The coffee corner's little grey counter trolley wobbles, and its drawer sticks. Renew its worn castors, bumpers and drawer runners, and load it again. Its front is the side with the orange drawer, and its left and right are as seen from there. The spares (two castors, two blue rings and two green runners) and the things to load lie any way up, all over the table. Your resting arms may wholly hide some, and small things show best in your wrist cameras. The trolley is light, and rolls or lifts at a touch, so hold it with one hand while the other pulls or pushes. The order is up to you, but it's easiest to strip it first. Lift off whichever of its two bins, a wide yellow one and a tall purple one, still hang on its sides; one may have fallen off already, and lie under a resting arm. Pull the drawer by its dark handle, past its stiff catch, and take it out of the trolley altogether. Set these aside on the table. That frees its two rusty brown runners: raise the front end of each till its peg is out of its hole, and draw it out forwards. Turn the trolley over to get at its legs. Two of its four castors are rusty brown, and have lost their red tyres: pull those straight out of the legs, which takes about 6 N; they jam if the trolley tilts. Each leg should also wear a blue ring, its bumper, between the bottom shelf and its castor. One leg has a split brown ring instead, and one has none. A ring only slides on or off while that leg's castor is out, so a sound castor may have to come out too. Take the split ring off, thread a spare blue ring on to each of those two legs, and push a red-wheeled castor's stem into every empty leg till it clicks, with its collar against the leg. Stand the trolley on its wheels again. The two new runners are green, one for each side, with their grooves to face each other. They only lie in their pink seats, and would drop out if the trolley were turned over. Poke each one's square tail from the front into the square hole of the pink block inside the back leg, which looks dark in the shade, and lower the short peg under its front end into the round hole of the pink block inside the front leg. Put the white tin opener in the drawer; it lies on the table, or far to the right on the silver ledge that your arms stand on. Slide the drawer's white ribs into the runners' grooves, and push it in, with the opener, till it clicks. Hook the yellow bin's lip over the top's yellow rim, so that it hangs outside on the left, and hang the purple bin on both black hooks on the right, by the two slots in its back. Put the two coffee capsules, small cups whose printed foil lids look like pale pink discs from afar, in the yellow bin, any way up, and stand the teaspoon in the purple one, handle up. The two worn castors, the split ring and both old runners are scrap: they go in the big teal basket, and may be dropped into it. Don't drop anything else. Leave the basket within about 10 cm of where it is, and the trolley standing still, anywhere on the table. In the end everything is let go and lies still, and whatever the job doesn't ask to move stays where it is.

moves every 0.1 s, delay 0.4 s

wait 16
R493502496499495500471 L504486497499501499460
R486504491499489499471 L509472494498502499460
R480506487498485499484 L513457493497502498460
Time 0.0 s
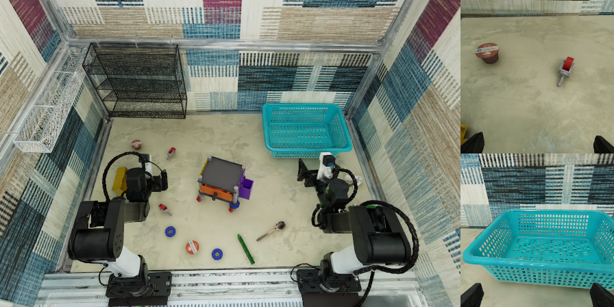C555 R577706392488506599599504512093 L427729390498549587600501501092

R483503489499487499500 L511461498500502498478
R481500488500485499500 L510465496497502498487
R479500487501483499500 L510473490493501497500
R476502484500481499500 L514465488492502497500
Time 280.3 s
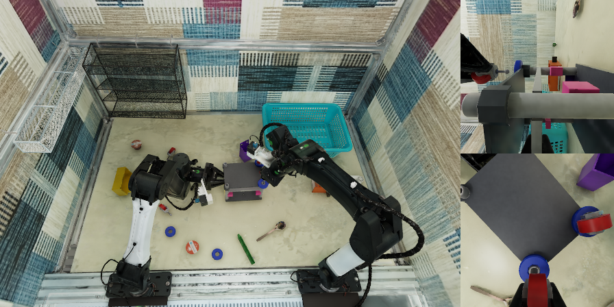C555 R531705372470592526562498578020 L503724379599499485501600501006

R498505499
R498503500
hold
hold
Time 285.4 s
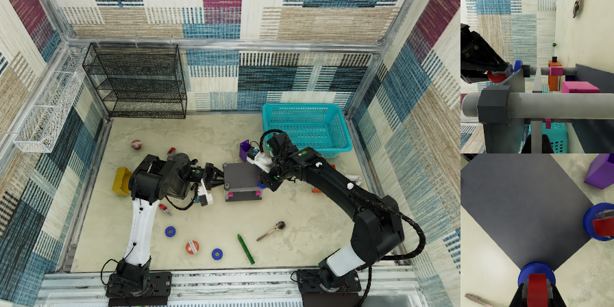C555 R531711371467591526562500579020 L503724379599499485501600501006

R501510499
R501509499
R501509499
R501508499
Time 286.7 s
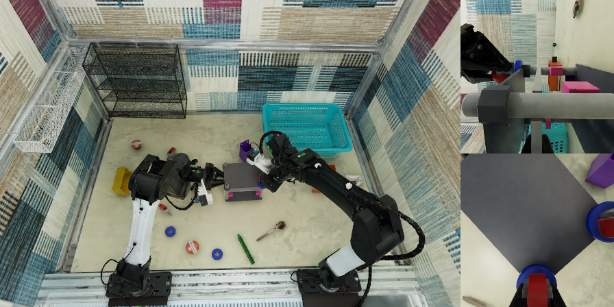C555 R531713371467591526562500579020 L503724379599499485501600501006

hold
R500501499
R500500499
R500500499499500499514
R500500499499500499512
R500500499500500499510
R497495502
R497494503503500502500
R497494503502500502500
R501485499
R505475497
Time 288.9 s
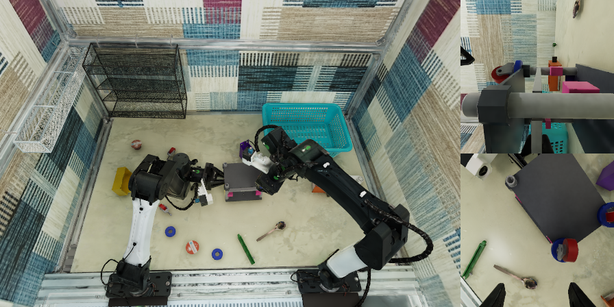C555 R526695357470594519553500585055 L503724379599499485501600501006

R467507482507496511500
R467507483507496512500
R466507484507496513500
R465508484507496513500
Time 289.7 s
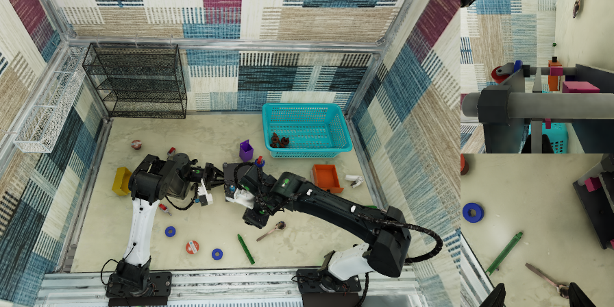C555 R517712337473595512539500592055 L503724379599499485501600501006

R461514484504495513500
R461517483503496512500
R462515484503496512500
R466505490503498513500
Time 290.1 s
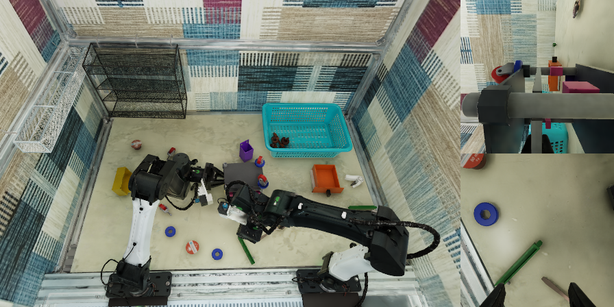C555 R512720329470595512533499594055 L503724379599499485501600501006

R468501493503498513500
R469499493502499513500
R470500492502498512500
R473500492501498511500
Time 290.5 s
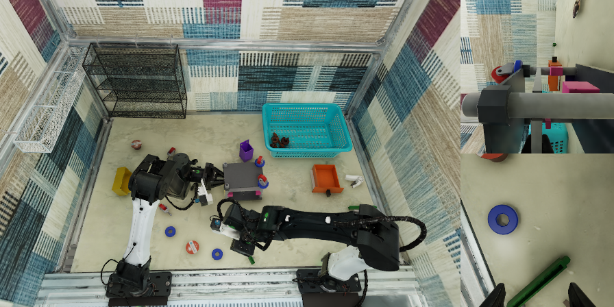C555 R507730322469595510527499596055 L503724379599499485501600501006

R475497494501498510500
R476495495501499510500
R477495494501499510500
R478495494501499510500
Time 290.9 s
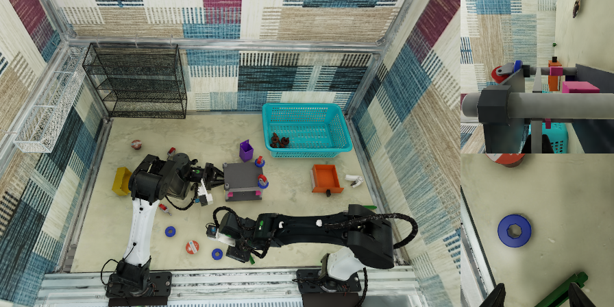C555 R503734319466594510525498597055 L503724379599499485501600501006

R479496494500499510500
R479495495500499509500
R480493497500499509500
R481491498500499509500
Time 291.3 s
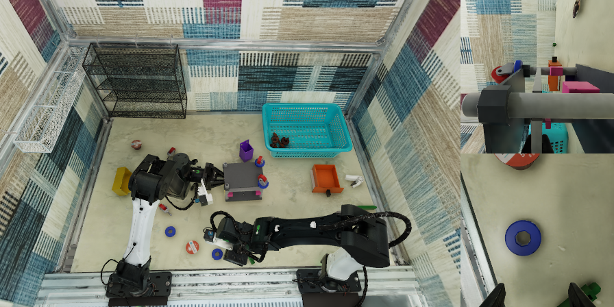C555 R502736317466593510524498597055 L503724379599499485501600501006

R481489499501499510500
R482488499501500510500
R483489499500500509500
R483489498500499509500
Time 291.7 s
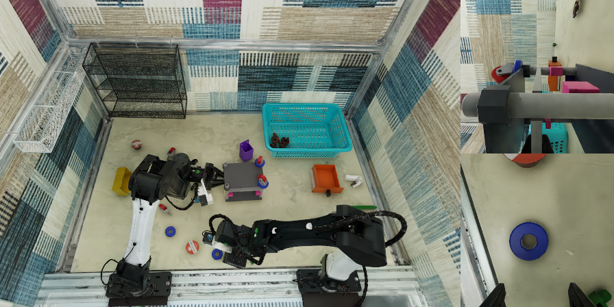C555 R501738317466593510523498597055 L503724379599499485501600501006

R485489499500499508500
R488490499500500507500
R492492499500500505500
R495494499500500503500
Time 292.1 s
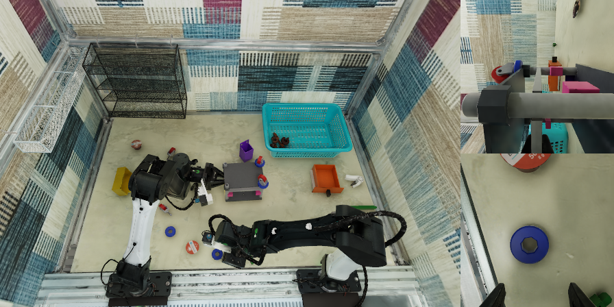C555 R499738317463592511523498597055 L503724379599499485501600501006

R497495499
R499496499
R499496499
R499497499
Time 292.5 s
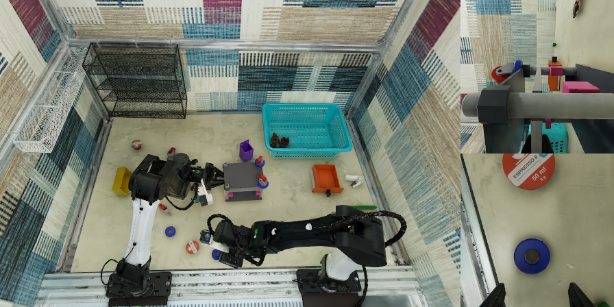C555 R497736317459591511523498597055 L503724379599499485501600501006

hold
hold
hold
R495506500
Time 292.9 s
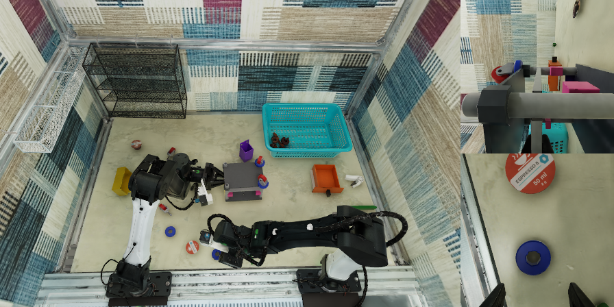C555 R496735317458590511523499597055 L503724379599499485501600501006

R490510501500499500500
R487514501
R486516502
R487512502
R487509502
R488508502
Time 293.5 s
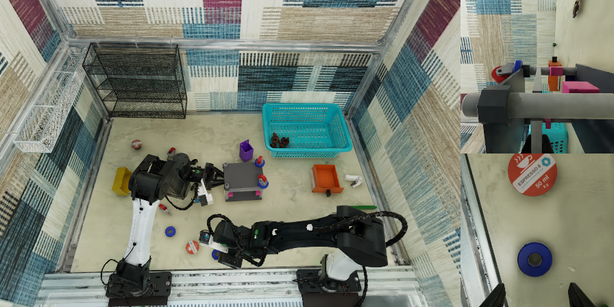C555 R495737316458590511523499597055 L503724379599499485501600501006

R489510502500499501500
R490512502
R490512502
R492510502
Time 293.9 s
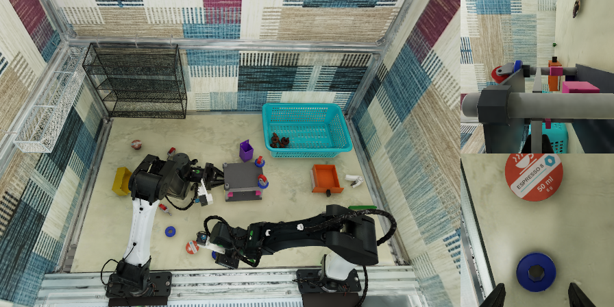C555 R493740317458590511523499597055 L503724379599499485501600501006

R493507503
R494505502
R495505502
R496505502
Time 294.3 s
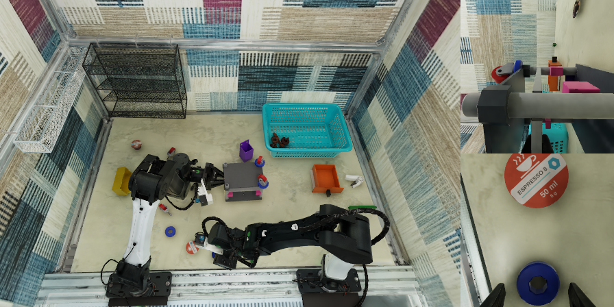C555 R492742317458590510522500597055 L503724379599499485501600501006

R496505502
R497505502
R498503502
hold
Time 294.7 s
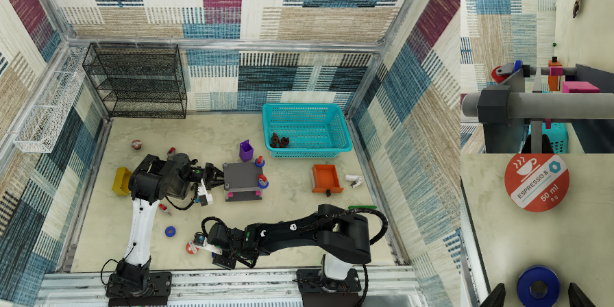C555 R491742317457590510522500597055 L503724379599499485501600501006

hold
hold
hold
hold
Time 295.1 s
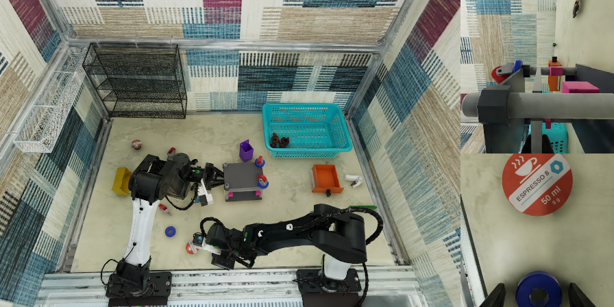C555 R490743317458590510522500597055 L503724379599499485501600501006

hold
R501500500500500499494
R501500500500500499494
R501500500500500499488
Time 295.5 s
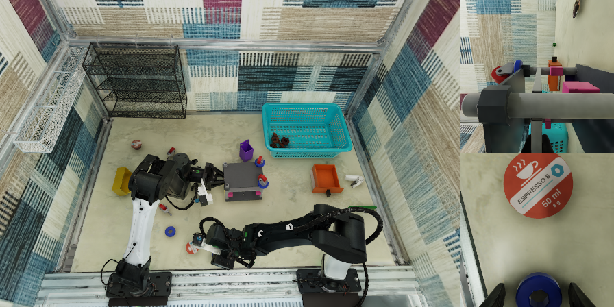C555 R490743317457590510522499598055 L503724379599499485501600501006

R502501500500500499488
R503502499500500499488
R503502499500500499488
R503502499500500499488
R503502500500500499488
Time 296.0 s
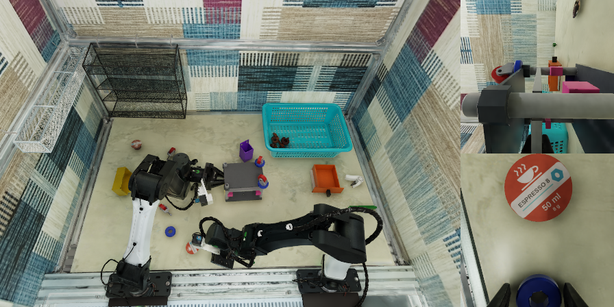C555 R489743317457590510522499598041 L503724379599499485501600501006

R503502500500500499494
R503502500500500499494
R503502499500500499494
R503502499500500499504
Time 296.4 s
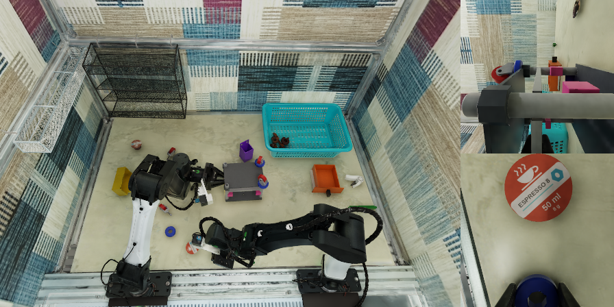C555 R489743317457590510522499598037 L503724379599499485501600501006

R503501500
R503501500
R503501500
R503501500
R503502500
R503501500
R502501499
R502501499
R502501500
R503501500
R502501500
R503490501
R503478502
R506465515500500501500
R503453528501500505500
R499442544502500511500
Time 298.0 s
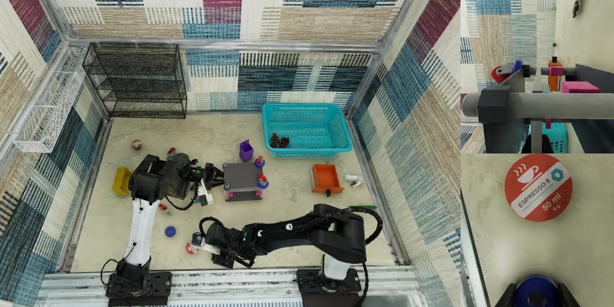C555 R490743317457590510522499598037 L503724379599499485501600501006

R497439549503498513500
R498440549503496514500
R499441548503494513500
R500442547504493513500
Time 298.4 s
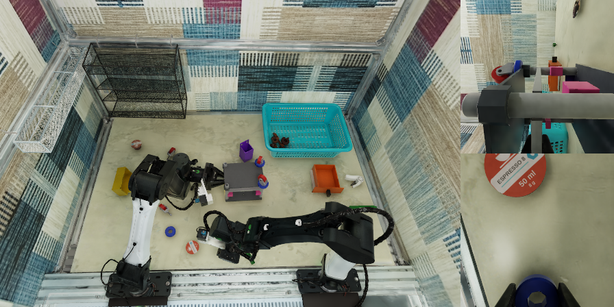C555 R496736324461591511524499597037 L503724379599499485501600501006

R500441548504493514500
R500447544504492514500
R499454539504492513500
R496462531504492512500
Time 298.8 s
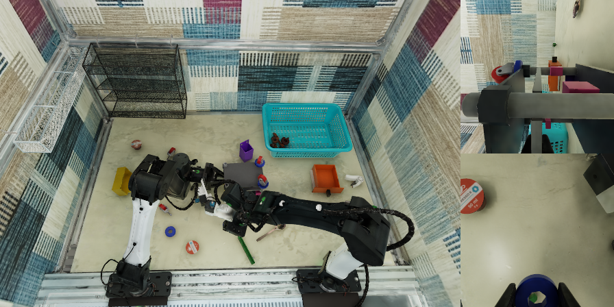C555 R500723341455588513526500596037 L503724379599499485501600501006

R493470522503493510500
R492481520503494510500
R491488519502495509500
R492491520502496509500
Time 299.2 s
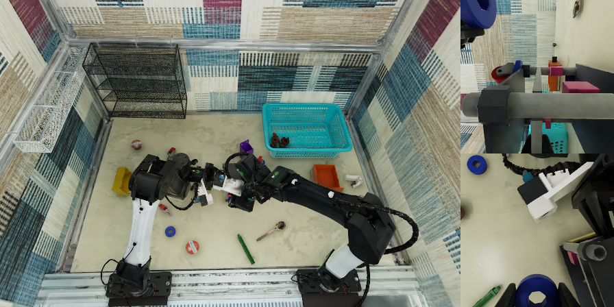C555 R504712356448584514525499597037 L503724379599499485501600501006

R490490520503496509500
R488487519504496509500
R486485519505497509500
R485484519506497510500
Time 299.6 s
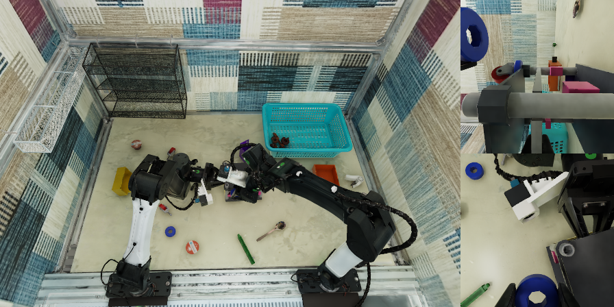C555 R506712360446583512523501597037 L503724379599499485501600501006

R485483520506497510500
R486483520506497510500
R486484518505498509500
R485482516505498509500
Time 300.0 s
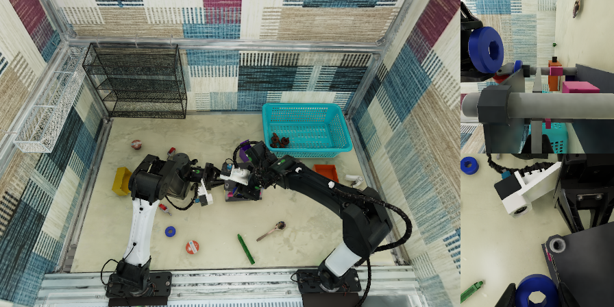C555 R507713362445583510522502598037 L503724379599499485501600501006

R484481514505498509500
R484481513505498509500
R485481513505498508500
R485482513505498508500
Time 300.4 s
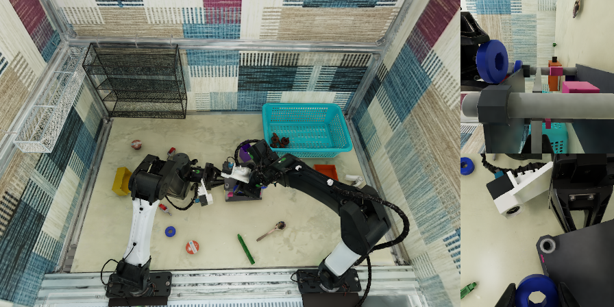C555 R507714364444582510521502598037 L503724379599499485501600501006

R487484511505499507500
R492490506503499505500
R496496502
R499498501
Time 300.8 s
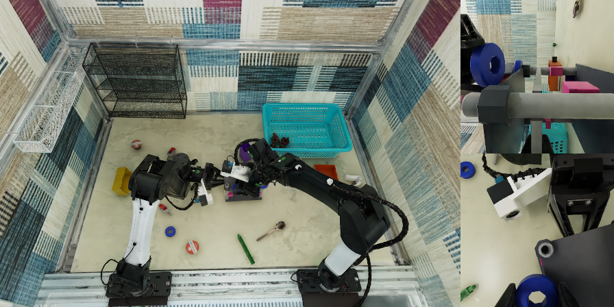C555 R505712366441580511520501598037 L503724379599499485501600501006

hold
hold
hold
hold
